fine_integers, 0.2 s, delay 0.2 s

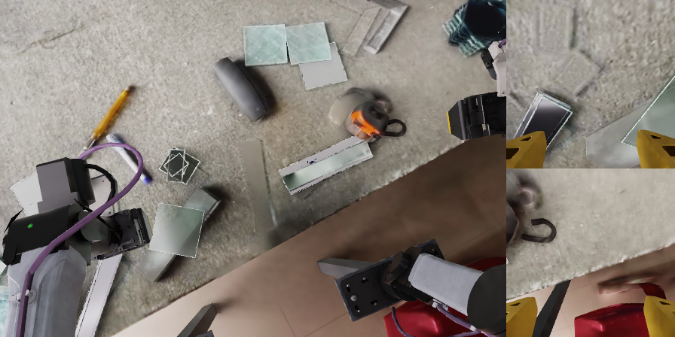R 212 -428 148, 24 -5 -97, -21 -98 0, 69. L 255 205 69, 4 -1 -100, -6 -100 1, 57. Camera 149 -1 755, 19 -7 -98, -36 -93 0
21164,-42790,14796,30781,-3295,3860,6947,25544,20479,6908,31266,-883,625,5706

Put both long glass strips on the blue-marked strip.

21151,-42806,14801,30781,-3299,3854,6995,20029,27580,6315,29574,-9346,1928,6042
